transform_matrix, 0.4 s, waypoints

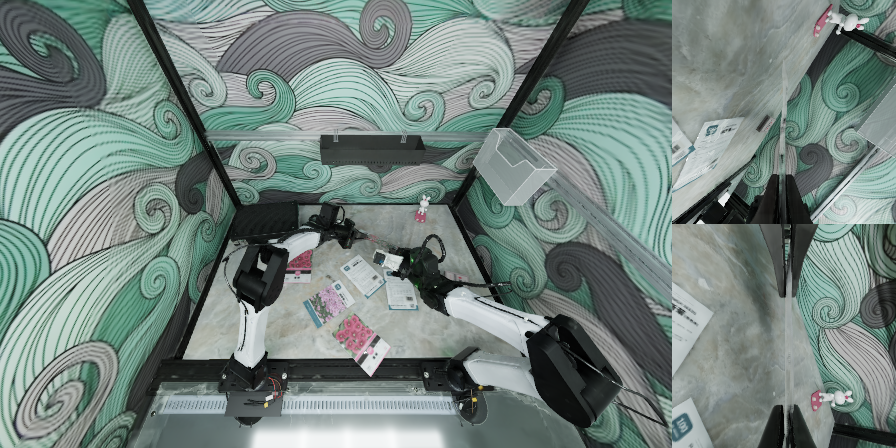R 359 -145 151, 86 28 -43, 51 -30 81, 3. L 428 -50 146, 14 -89 -43, 52 -31 80, 3. Camera -54 60 795, 64 0 -77, 0 -100 0
right matrix: -0.093 0.506 0.858 0.359 0.913 -0.300 0.276 -0.145 0.396 0.809 -0.434 0.151; gripper: 0.003
left matrix: 0.845 0.516 0.138 0.428 0.333 -0.308 -0.891 -0.050 -0.417 0.799 -0.432 0.146; gripper: 0.003

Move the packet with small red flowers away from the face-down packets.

right matrix: -0.096 0.505 0.858 0.359 0.913 -0.299 0.278 -0.145 0.397 0.810 -0.432 0.151; gripper: 0.000
left matrix: 0.847 0.514 0.135 0.427 0.333 -0.315 -0.889 -0.042 -0.414 0.798 -0.438 0.151; gripper: 0.038
